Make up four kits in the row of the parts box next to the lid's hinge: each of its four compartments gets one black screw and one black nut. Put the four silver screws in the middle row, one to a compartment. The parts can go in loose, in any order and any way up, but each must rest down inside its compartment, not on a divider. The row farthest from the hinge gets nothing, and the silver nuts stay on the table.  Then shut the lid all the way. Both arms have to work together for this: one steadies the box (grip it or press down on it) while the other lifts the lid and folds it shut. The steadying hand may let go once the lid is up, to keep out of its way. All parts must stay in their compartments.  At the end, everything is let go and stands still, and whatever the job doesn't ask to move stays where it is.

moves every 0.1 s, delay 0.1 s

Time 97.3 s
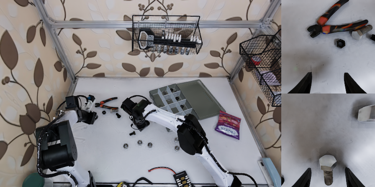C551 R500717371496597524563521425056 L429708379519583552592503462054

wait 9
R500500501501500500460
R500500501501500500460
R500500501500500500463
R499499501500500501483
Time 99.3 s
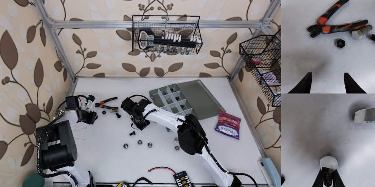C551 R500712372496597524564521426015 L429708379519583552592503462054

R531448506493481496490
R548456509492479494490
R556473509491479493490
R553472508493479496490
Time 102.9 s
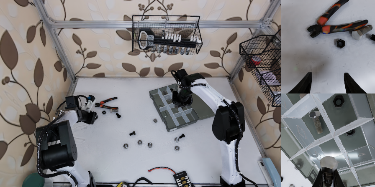C551 R553699390489599507598512483015 L429708379519583552592503462054

R500502501
R500503500
R500504500
R500504500
R500504500
R500503500
R501503500
R500503500
R500504499
R500503499
R501504499
R501504499
R500503499
R498512500
R496520501500500500490
R495530502
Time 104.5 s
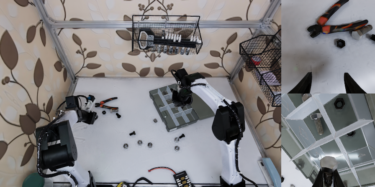C551 R553699391488599508598513483015 L429708379519583552592503462054

R496538501
R496535502
R496530502
R496519502
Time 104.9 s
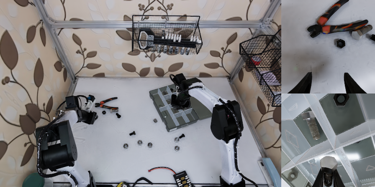C551 R553710391489599507598512483015 L429708379519583552592503462054

R497511501
R497507500501500500514
R498506498500500500508
R499506496499500499506
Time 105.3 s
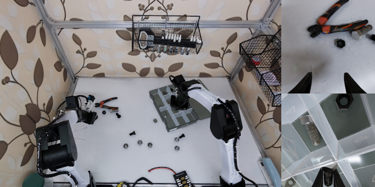C551 R552711392487599509598514483020 L429708379519583552592503462054

R500507494
R500507494
R500506494
R500504496
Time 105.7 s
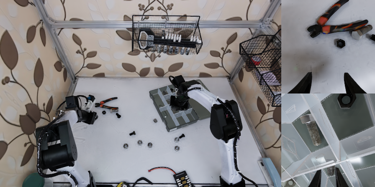C551 R552712392487599509598514483022 L429708379519583552592503462054

R500487498
R500471499
R500456498499502500500
R500446498500504500500
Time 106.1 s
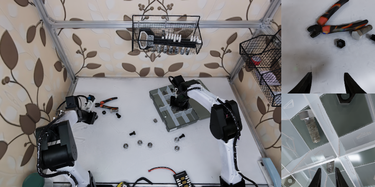C551 R552710391488599508598513483022 L429708379519583552592503462054

R501449494499504500500
R504460479496511498500
R506467467494518497500
R507476457494523496512
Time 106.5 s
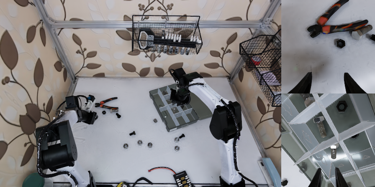C551 R551699391489599508597512477022 L429708379519583552592503462054

R508479452496526496512
R509484453498528496507
R509489457500529495500
R508493461502530495500
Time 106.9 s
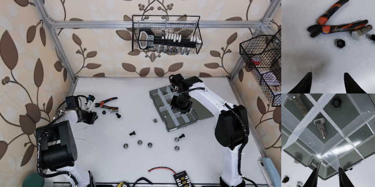C551 R553698376497600501590504456034 L429708379519583552592503462054

R507496462503530495500
R507496463505530495500
R507495464506530495500
R507497467507530496500
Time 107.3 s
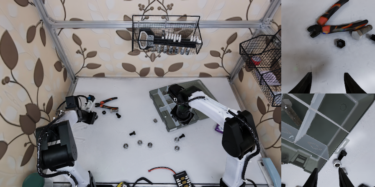C551 R555701361504600499575496434034 L429708379519583552592503462054

R507499472508527496500
R507500479507523497500
R507503490506518497500
R506504498506513498500
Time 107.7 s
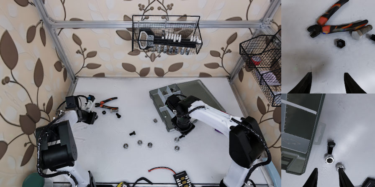C551 R556703351509600501559495419034 L429708379519583552592503462054

R506505501505509499500
R505505501504506499500
R504503501503504499500
R504502501503503499500
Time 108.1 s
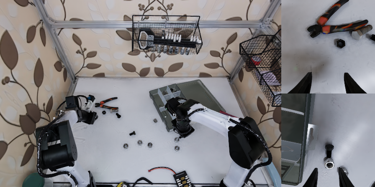C551 R557707351510599503551498414034 L429708379519583552592503462054

R504503500503502498500
R505504499502502498500
R504503500502502498500
R504500501
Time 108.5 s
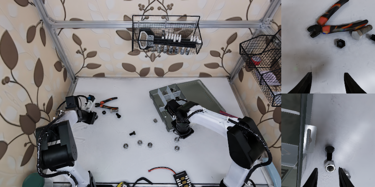C551 R557709351510599504550499413034 L429708379519583552592503462054

R504498500
R505498499
R505498498
R506498498
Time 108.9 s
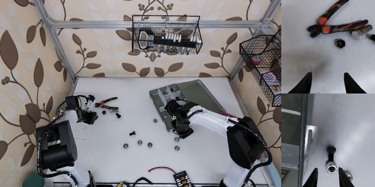C551 R557710351509599506549500413034 L429708379519583552592503462054

R506498498
R505498498
R504497498
R503498498
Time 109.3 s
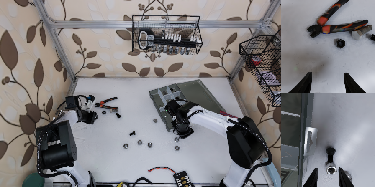C551 R558710351511599506549500413034 L429708379519583552592503462054

R502498498
R501498499
R500498500
R500498500
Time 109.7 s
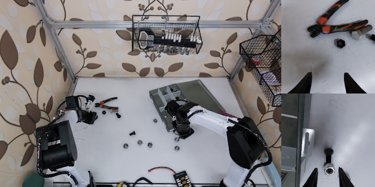C551 R558710351512599505549499413034 L429708379519583552592503462054

R499498500
R499498501
R499498501
R499498501
R499498501
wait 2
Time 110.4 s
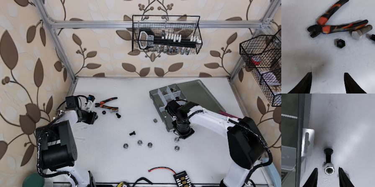C551 R558709351512599505549499413034 L429708379519583552592503462054

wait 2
R501506501500500500494
R503512502500501500494
R503517502
R503520502
R502517503
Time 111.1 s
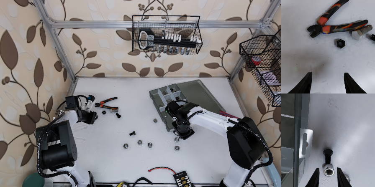C551 R559711350512599506549499413029 L429708379519583552592503462054

R501517504
R501518503
R502517501
R503519500
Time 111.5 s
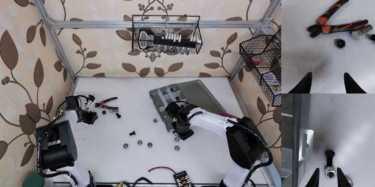C551 R558712351511599507549501413029 L429708379519583552592503462054

R503520500
R503521500
R503521501
R503518501
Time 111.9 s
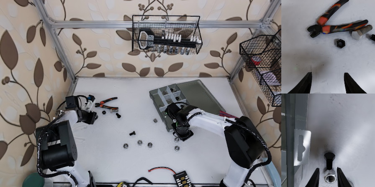C551 R558715351511599507549501413029 L429708379519583552592503462054

R503515501
R503513500
R504513500
R504513499
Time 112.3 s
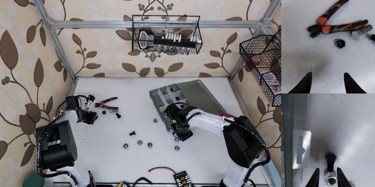C551 R558716351510599508549502413029 L429708379519583552592503462054

R504513499
R504511499
R503506500
R501502501
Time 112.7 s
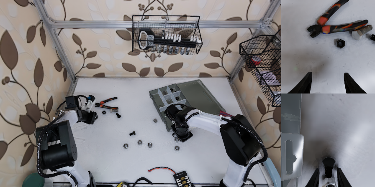C551 R559719351512599505548499412029 L429708379519583552592503462054

hold
hold
hold
hold
R501500500500499500471
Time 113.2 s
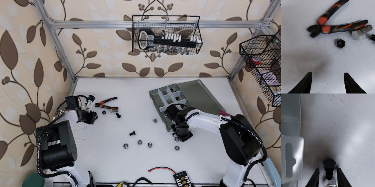C551 R559719351512599506548499412029 L429708379519583552592503462054

R500500500500499500471
R500500500500499500489
R500500500500500500490
R500500500500500500490
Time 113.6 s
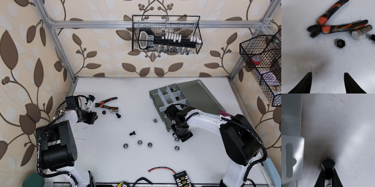C551 R559719351512599506549499413011 L429708379519583552592503462054

R500487499
R500473500500501500490
R500453500502502502490
R498433502505503504490
R499424512507504506490
R502425519507505506490
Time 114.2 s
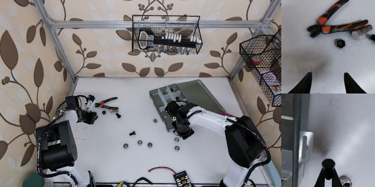C551 R559709352511599507548500412011 L429708379519583552592503462054

R505445529505505504490
R506464532503504503490
R505478532501502502490
R503490536501501502490
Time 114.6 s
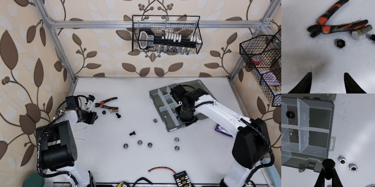C551 R561692364507599513542509410011 L429708379519583552592503462054

R500492539502501503490
R499491541503501504490
R497490543504500504490
R497490544505500505490
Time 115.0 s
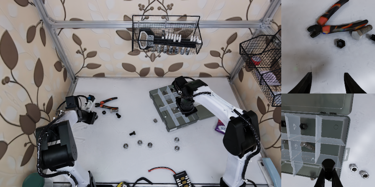C551 R562692375508599514540510409011 L429708379519583552592503462054

R497491542505500505490
R497492542505500505490
R497493543505500505490
R496493543505500505490
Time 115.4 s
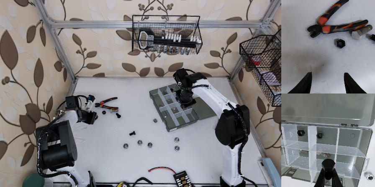C551 R563692389506598518538515408011 L429708379519583552592503462054

R496497543504501504490
R497499539504501504490
R497500534504500504490
R497499524503500504490
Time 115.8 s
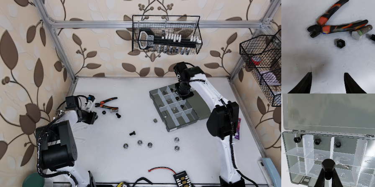C551 R564695405505597523535519408011 L429708379519583552592503462054

R496501517503499504490
R495502511502499504490
R494504508502499504490
R493505510503499503490
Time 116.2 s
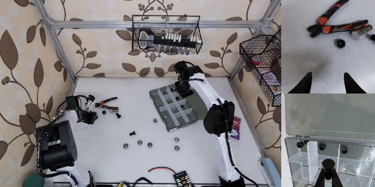C551 R565697408505597523534519408011 L429708379519583552592503462054

R493506510503499503490
R494507510503499503490
R494507509503499503490
R494507510503499503490
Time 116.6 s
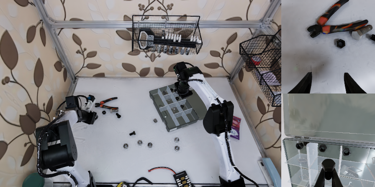C551 R565699409505597523535520408011 L429708379519583552592503462054

R494505510503500504490
R494502509503500503490
R495500507503500503490
R494498506503499503490
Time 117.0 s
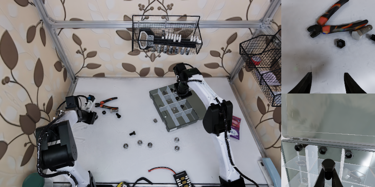C551 R565702410505597523535520408011 L429708379519583552592503462054

R494497506503499503490
R494495506503499503490
R495495506503499503490
R495495505502499503490
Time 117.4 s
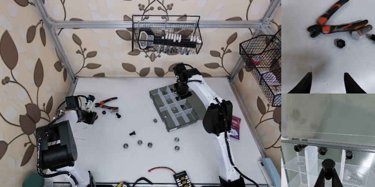C551 R564702411504597524535521408011 L429708379519583552592503462054

R496495504502500503490
R497495503
R498496503
R499496503
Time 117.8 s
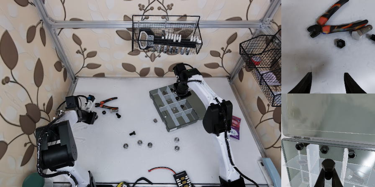C551 R563702411502597524535522409011 L429708379519583552592503462054

R500497502
R500498501
hold
hold
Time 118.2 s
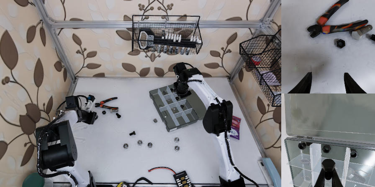C551 R563701412501597526534524409011 L429708379519583552592503462054

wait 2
R501510502
R501519505
R502530507
R503541506
R502541504
R501535505
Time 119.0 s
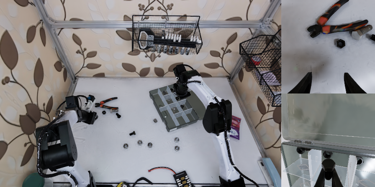C551 R564707414502597526534524409011 L429708379519583552592503462054

R500522504
R500514502
R500510499499499500514
R501509497499499499508
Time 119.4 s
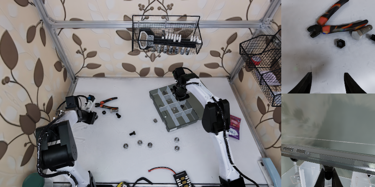C551 R564712416501596527533525409011 L429708379519583552592503462054

R501509496498499499506
R501509496
R501505497
R501505497
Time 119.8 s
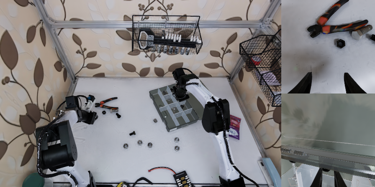C551 R564713416501596527533525409019 L429708379519583552592503462054

R500504497
R499488496
R497471496500499500500
R497457496
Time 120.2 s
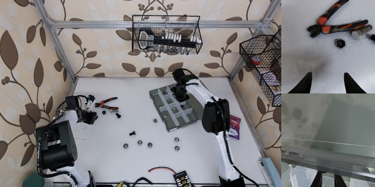C551 R564713414502597525534523409019 L429708379519583552592503462054

R496447495501498500500
R498450492
R496465485497491498500
R494479480495484496500
